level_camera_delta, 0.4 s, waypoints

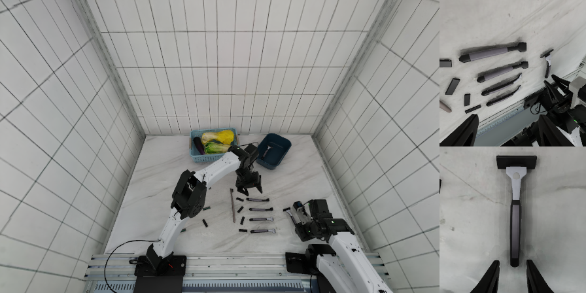R 352 862 248, -8 96 25, 96 0 30, 30. L 152 773 388, 45 84 -31, 87 -49 -6, 62. Camera 892, -1 76 65, 100 1 0

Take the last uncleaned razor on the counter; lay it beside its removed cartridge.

R502515503501501499499 L500500500500500500501
